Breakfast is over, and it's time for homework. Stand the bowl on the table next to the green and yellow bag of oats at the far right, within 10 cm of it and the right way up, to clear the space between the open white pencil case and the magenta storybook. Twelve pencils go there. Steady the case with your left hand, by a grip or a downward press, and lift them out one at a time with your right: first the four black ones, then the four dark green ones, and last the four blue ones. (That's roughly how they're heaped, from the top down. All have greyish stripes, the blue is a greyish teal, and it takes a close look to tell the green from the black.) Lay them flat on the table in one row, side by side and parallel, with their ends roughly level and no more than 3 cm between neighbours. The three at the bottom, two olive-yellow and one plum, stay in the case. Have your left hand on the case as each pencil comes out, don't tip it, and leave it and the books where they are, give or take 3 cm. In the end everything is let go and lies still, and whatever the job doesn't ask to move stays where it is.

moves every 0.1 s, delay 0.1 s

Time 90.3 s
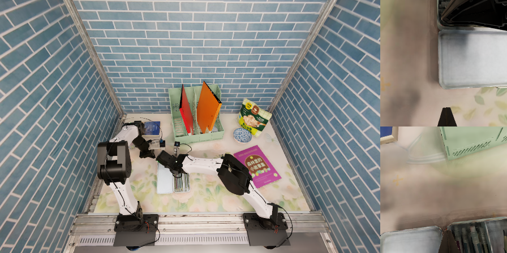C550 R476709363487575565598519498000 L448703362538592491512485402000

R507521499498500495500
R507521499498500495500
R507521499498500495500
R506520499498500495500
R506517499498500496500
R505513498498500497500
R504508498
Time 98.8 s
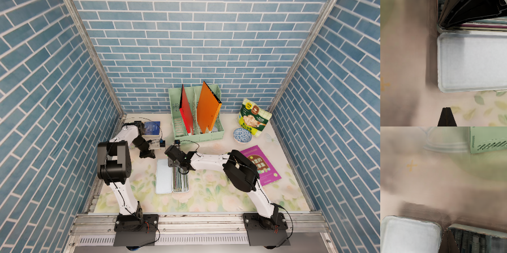C550 R474710364465578552594528521000 L448703362538592490512485402000

R504520497497500496500
R504520497497500496500
R504520497497500496500
R504520497497500496500
R504520497497500496500
R504520497497500496500
R504516497498500497500
R505516497498500497500
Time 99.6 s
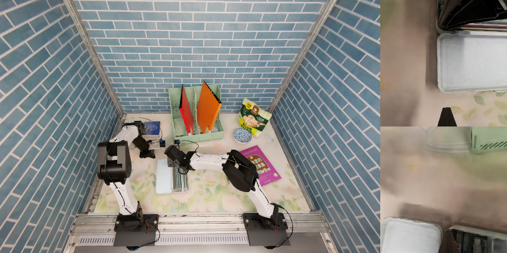C550 R474711364465578552594528521000 L448703362538592490512485402000

R506516496498500497500
R506516496498500497500
R506515496498500496500
R507515496497500496500
R508515495497500496500
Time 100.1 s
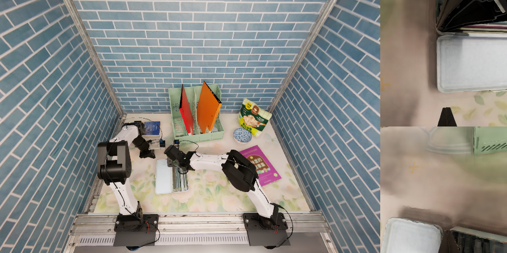C550 R473711364464577552593529522000 L448703362538592490512485402000

R508515495497500496500
R508515495497500496500
R508515495497500496500
R508512495497500496500
R507508495498500496500
R507506495498500497500
R507504495498500497500
R507501495498500497500
R507499495498500497500
R507497495
R508495495499500498500
R507491495
R507489495
R507486495499500499500
R507482496
R506482496
R506482496
R506482496
